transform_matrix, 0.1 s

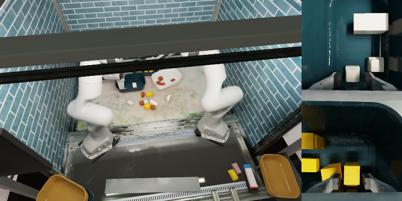R 593 -40 46, -2 1 -100, -8 -100 -1, 42. L 476 223 32, -1 0 -100, -100 -3 1, 44. Camera -571 113 1191, 59 -8 -81, -13 -99 0
right matrix: 0.996 -0.085 -0.024 0.593 -0.085 -0.996 0.008 -0.040 -0.025 -0.006 -1.000 0.046; gripper: 0.042
left matrix: 0.034 -0.999 -0.007 0.476 -0.999 -0.034 0.001 0.223 -0.001 0.007 -1.000 0.032; gripper: 0.044

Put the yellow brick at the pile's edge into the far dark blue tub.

right matrix: 0.999 -0.050 0.003 0.589 -0.050 -0.999 0.003 -0.039 0.003 -0.003 -1.000 0.081; gripper: 0.045
left matrix: 0.038 -0.999 0.002 0.466 -0.999 -0.038 0.002 0.225 -0.002 -0.002 -1.000 0.067
